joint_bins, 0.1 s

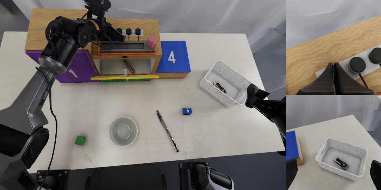R joints -25 50 -57 6 47 -6, 251 -398 350, 77 -30 -57, -36 -93 -1, 97. L joints -23 122 -120 -2 46 2, 551 56 251, 66 -29 -69, -41 -91 0, 0. Camera 150 -6 707, 29 -10 -95, -5 -99 9

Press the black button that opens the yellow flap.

128 128 128 128 128 128 249 128 126 127 128 126 128 0
